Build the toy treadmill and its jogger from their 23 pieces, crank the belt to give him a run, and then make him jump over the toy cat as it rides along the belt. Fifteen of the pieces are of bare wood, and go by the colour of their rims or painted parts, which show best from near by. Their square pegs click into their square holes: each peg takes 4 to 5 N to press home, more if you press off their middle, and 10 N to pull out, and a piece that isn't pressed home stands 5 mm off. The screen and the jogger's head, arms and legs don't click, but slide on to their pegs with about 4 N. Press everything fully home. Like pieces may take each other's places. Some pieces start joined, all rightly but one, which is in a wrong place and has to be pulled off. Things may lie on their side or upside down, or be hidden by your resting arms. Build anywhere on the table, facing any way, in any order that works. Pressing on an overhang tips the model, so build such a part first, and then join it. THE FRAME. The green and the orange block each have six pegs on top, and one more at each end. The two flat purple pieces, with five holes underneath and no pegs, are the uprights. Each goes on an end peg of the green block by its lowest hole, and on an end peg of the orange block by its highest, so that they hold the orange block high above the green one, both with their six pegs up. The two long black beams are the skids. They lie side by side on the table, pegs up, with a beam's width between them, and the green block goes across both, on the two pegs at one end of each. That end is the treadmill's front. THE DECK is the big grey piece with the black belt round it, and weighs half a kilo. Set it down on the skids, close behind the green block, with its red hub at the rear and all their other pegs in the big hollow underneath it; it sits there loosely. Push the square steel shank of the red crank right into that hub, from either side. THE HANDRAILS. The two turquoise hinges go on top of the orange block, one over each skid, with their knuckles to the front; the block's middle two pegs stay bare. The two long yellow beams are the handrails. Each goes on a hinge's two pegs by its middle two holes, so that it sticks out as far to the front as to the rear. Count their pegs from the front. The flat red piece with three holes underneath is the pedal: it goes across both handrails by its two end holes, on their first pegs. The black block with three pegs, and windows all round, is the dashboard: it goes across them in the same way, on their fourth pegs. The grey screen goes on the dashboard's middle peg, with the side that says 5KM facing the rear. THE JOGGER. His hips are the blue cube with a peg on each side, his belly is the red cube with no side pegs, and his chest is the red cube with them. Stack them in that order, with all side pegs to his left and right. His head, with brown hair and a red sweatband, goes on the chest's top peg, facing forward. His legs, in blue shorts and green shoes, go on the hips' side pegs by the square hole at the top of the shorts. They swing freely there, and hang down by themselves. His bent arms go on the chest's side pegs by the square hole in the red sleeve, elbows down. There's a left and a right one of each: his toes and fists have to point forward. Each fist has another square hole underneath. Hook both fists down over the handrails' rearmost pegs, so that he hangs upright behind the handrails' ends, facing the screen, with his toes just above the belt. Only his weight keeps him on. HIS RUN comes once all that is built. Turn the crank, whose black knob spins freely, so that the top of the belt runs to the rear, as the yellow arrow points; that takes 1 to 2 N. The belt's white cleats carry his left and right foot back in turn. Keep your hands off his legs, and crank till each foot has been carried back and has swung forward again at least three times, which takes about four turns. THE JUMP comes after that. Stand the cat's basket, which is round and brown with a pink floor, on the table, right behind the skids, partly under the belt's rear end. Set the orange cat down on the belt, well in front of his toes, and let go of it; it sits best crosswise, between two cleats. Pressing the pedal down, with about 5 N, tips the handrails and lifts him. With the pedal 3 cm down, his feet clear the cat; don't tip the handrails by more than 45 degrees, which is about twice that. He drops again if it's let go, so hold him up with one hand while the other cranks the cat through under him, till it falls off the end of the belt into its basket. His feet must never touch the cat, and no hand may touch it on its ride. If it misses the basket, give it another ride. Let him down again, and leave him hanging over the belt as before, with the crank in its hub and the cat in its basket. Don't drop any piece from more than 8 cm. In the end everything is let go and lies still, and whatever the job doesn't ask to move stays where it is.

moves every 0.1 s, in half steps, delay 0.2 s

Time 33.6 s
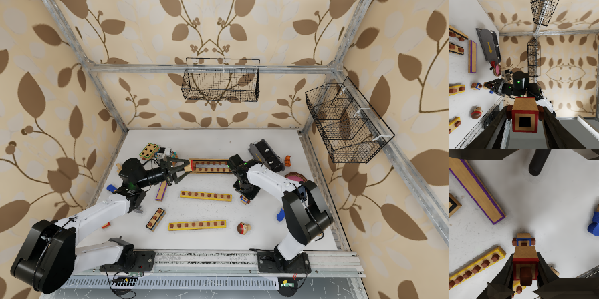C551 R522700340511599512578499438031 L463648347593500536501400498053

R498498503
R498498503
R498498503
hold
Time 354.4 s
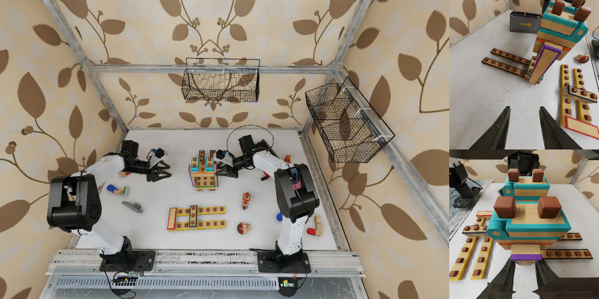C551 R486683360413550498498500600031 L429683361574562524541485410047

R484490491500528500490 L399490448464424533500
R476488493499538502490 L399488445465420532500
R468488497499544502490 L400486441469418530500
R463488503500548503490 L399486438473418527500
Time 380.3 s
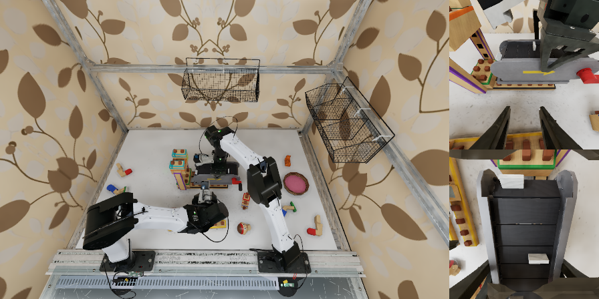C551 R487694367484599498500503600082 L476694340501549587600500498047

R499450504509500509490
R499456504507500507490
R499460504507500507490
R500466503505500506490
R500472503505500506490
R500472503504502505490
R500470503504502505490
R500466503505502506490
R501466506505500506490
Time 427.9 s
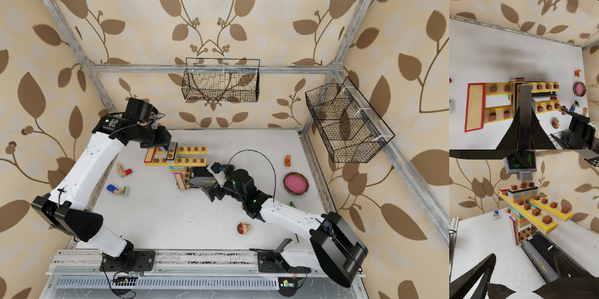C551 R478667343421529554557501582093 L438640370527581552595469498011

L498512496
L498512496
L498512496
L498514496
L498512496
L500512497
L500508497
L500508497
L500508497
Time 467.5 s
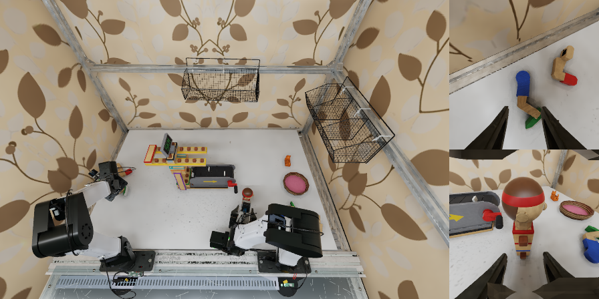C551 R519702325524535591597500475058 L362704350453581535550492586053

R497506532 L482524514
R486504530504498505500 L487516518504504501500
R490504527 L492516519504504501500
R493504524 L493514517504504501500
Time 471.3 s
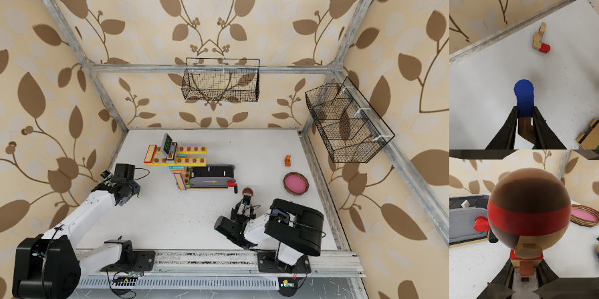C551 R521704334525532592597500474031 L388694340462583541559488580026

R497510500 L547578475497490510490
R497510500 L516580482504486508490
R497510500 L489548487510484507490
R497510500 L488520496511488505490
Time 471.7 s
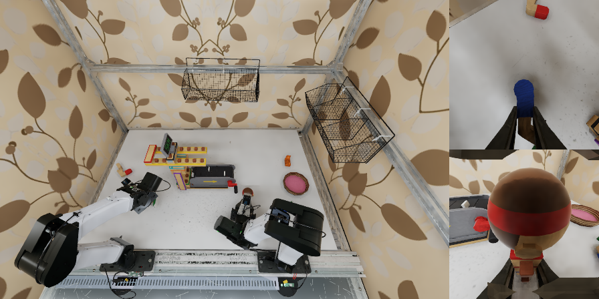C551 R521704334525532592597500474031 L402707335461584537561494579026

R497510500 L493498503509492504490
R497510500 L491496499505496506490
R497510498 L490498490500496507490
R496510499 L489500487499498509490
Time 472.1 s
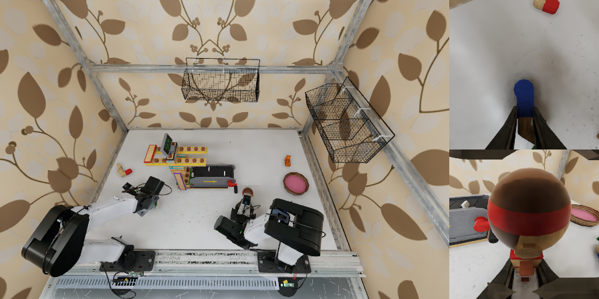C551 R521704334525532592597500474031 L402710336460583539558490581026

R498510499 L489500487499498509490
R497510500 L488500486499498509490
R498510499 L488500486499498509490
R497510498 L488500486497498508490
R498510499 L489500485497498508490
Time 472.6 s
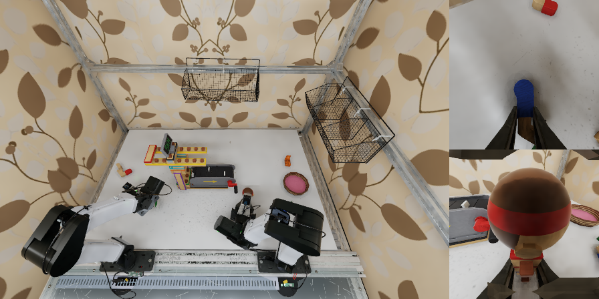C551 R521704334525532592597500474031 L402709336460583540558489581026

R498510499 L489500485497498508490
R498510499 L489500485497498508490
R498510499 L489500485497498508490
R498510499 L489500485497498508490
R498510499 L489502485497498508490
R498510499 L490502486495498507490
R498510499 L492502487497498505490
R498510499 L494502491
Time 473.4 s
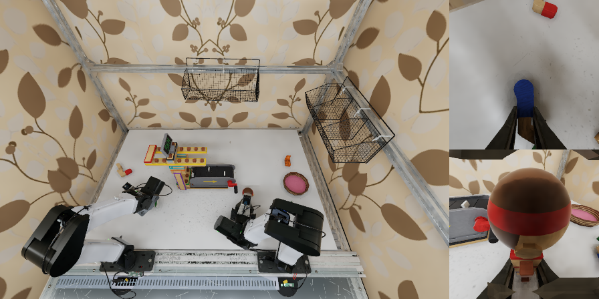C551 R521704334525532592597500474031 L401709336458582540557490581026

R498510499 L496502492
R498510499 L496502492
R497510498 L496502492
R498510499 L496502492
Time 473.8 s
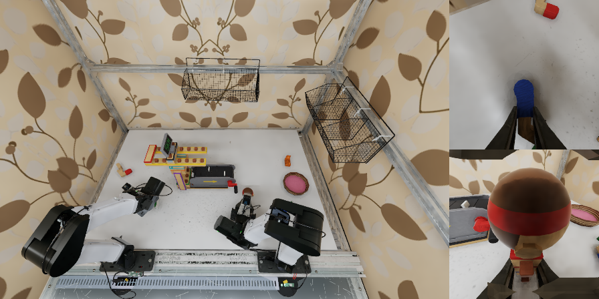C551 R521704334525532592597500474031 L401709335458582539557490582026

R497510500 L496502492
R498510499 L496502495
R498510499 L498502496
R498510499
R498510499
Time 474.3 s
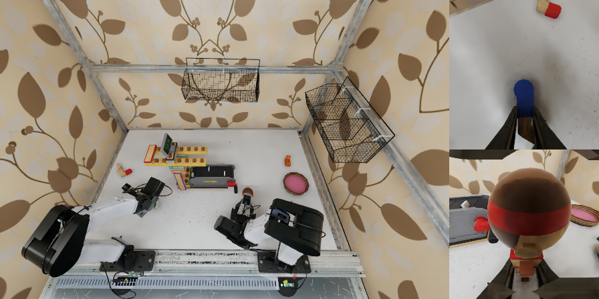C551 R521704334525532592597500474031 L400709335457582538557492582026

R498510499 L500508500
R498510499 L500512500
R497510498 L500518500
R498510499 L502520504501502498490
R498510499 L504520508
R497510498 L506518509
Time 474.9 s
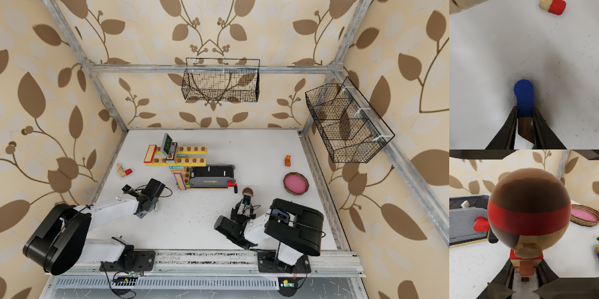C551 R521704334525532592597500474031 L400712333456582537557494582026

R497510498 L506510512
R498510499 L507510505
R498510499 L506510502498502496518
R497510498 L506510502498502496518
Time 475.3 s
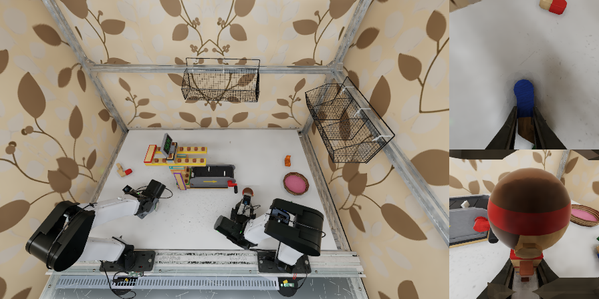C551 R521704334525532592597500474031 L400713334455581538557493582026

R497510498 L508510503498502496514
R498510499 L508508503
R498510499 L508506503
R497510498 L508506503
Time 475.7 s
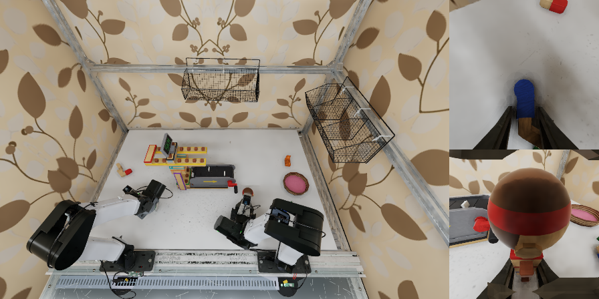C551 R521704334525532592597500474031 L399713334455581538557493582042

R497510498 L508506503
R498510499 L508506503
R498510499 L508506503
R497510498 L508506503
R497510498 L508506503
R498510499 L506504502
R498510499 L503502500
R497510498
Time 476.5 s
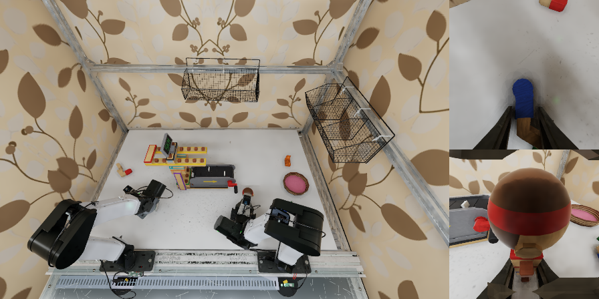C551 R521704334525532592597500474031 L400714334456582538557493582042

R497510498
R497510498 L514480490
R498510499 L526458481
R498510499 L527438475497500498500
R497510498 L520426475495494497500
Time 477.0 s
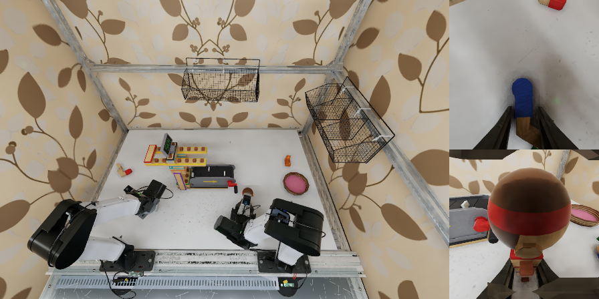C551 R521704334525532592597500474031 L401713334457582538558493581042

R497510498 L491412464475486487500
R497510498 L468402452455482480500
R498510499 L455392439441478465500
R498510499 L458392421434482455500
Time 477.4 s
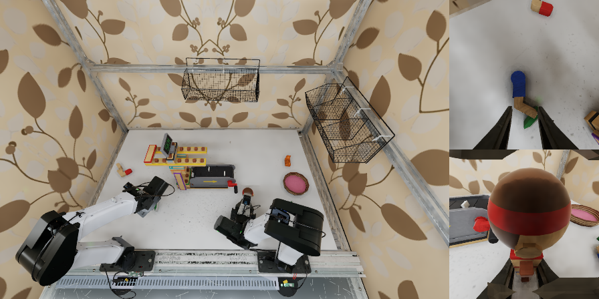C551 R521704334525532592597500474031 L405701333461585536557492582042

R497510498 L475428425437490448500
R497510498 L491460440446496445500
R498510499 L501506478457498440500
R498510499 L501530516468496435500
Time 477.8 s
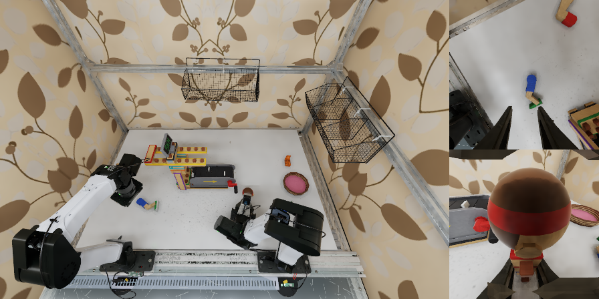C551 R521704334525532592597500474031 L395685328479597508541501591042

R498510499 L486558554485490431514
R497510498 L472574581501486427514
R498510499 L486580571511492444508
R497510498 L507576556518498464500
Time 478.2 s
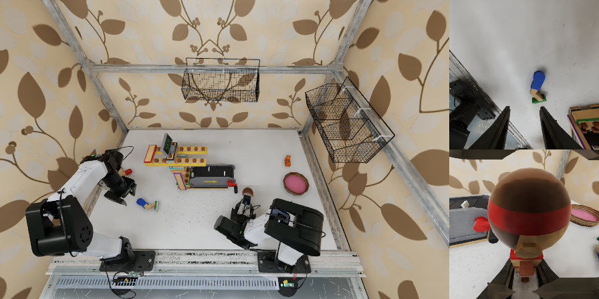C551 R521704334525532592597500474031 L390695332512599490532506594055

R498510499 L521540539518504481500
R497510498 L518516523513504489500
R497510498 L509502519507502493500
R497510498 L507500510505500493500
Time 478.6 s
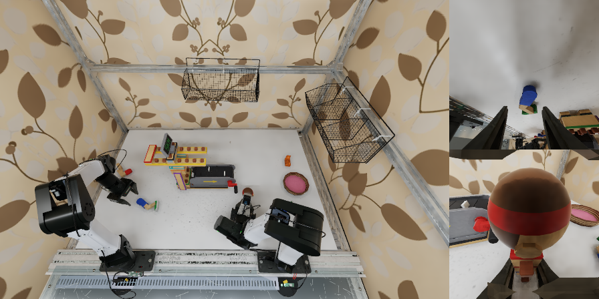C551 R521704334525532592597500474031 L390705337525597495531497595056

R498510499 L507500505
R498510499 L506500502
R497510498 L507500500
R497510498 L507500497
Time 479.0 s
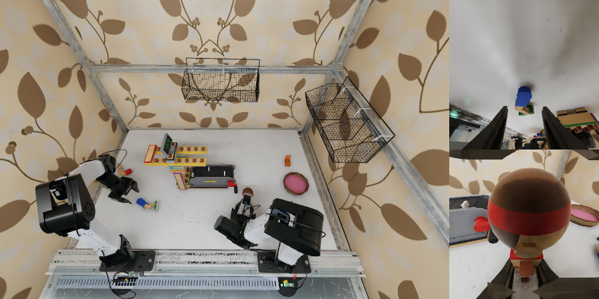C551 R521704334525532592597500474031 L390705339525597497531494595056

R498510499 L507500497
R498510499 L507500497
R497510498 L507500497
R497510498 L507500497
R498510499 L507500497
R497510498 L505500496
R497510498 L502500497
R497510498 L502498497
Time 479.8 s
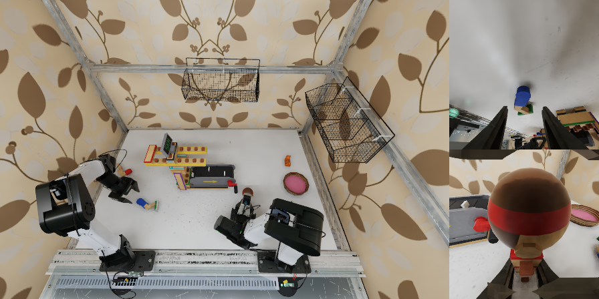C551 R521704334525532592597500474031 L390705339526596498531494595056

R498510499 L502498497
R498510499 L502498497
R497510498 L502498497
R497510498 L502498497
R498510499 L501498496
R498510499 L501498496
R498510499
R497510498
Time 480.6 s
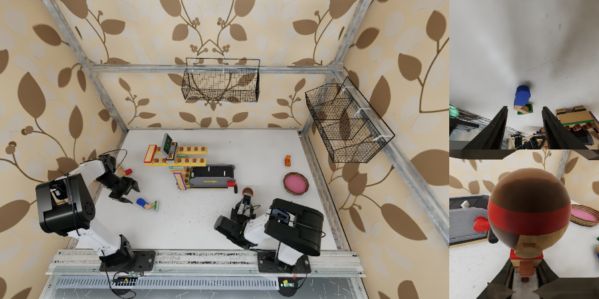C551 R521704334525532592597500474031 L391705339527596498531494595056

R497510498
R498510499
R498510499
R497510498
R497510498
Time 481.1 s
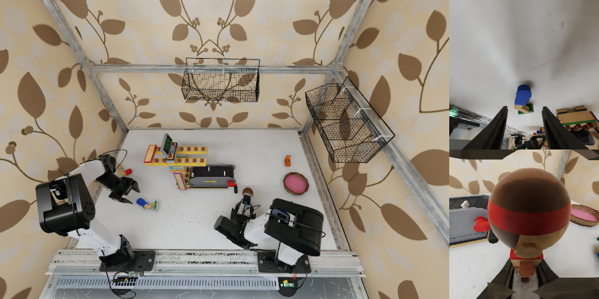C551 R521704334525532592597500474031 L391705338527596497531494595056

R497510498
R497510498 L504516501
R498510499 L508530499
R498510499 L507536497
R497510498 L507538500
R497510498 L505532506
R498510499 L506528509
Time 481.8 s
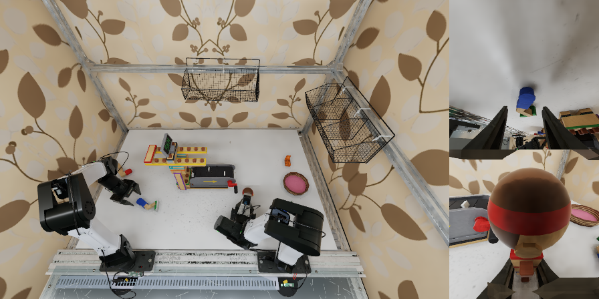C551 R521704334525532592597500474031 L392708337528596495531496595056

R498510499 L506526509
R497510498 L504526508
R497510498 L504526508
R497510498 L505526506
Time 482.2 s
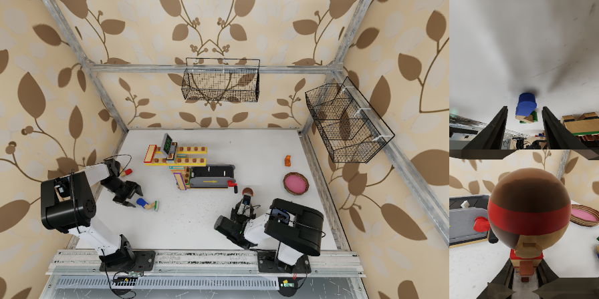C551 R521704334525532592597500474031 L393711337528596495532495595056

R498510499 L503520507
R498510499 L503514507
R497510498 L501508506
R497510498 L501508506502498501460
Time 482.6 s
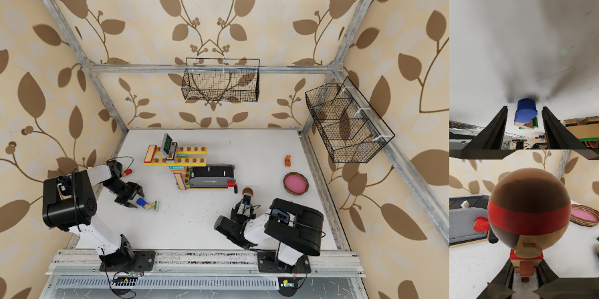C551 R521704334525532592597500474031 L393714337528596496532495595056

R498510499 L500506503502498501460
R498510499 L500506503502498501471
R497510498 L500506503500498503479
R497510498 L500506503500498503479
